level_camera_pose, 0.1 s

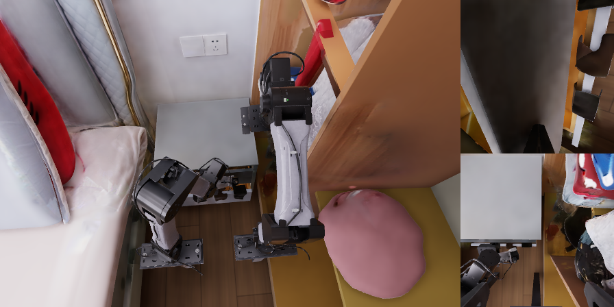R 87 569 400, -5 89 45, 100 1 9, 92. L -103 956 389, -7 85 51, 3 52 -86, 0. Camera 903, -1 88 47, 100 2 0
R522642350495589545600501509092 L474739347493585551503552414000

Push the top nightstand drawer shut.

L475736355495580560505560420000
